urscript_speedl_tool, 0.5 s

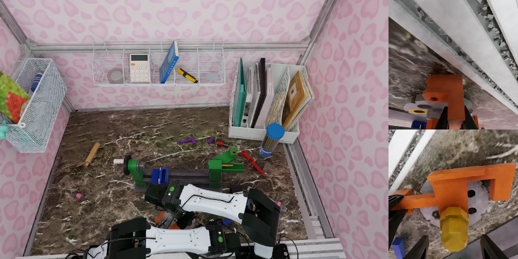R -55 890 223, 0 100 2, -69 -1 72, 61. L -14 940 152, -31 92 24, -62 0 -79, 14. Camera 979, 0 82 57, 100 0 0

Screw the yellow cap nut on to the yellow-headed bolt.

speedl(in_tool([0.002, -0.001, 0.001, 0.00, 0.00, 0.00]), a=5) # right
rq_move(86) # right
speedl(in_tool([0.000, 0.000, 0.000, 0.00, 0.00, 0.00]), a=5) # left
rq_move(255) # left
